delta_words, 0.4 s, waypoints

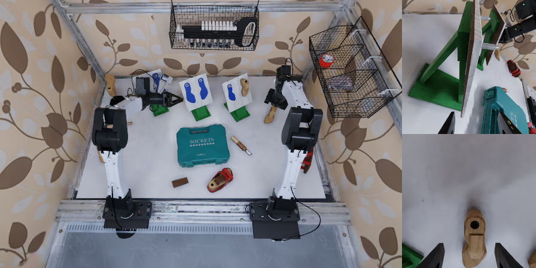R 350 872 623, 11 96 27, 90 2 -44, 56. L -123 814 620, 93 31 19, 35 -66 -66, 46. Camera 947, -2 88 47, 100 2 0

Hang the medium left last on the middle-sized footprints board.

R right 3 down 6 near 9 tipnear 2 cw 1 open 1 L right 0 open 1
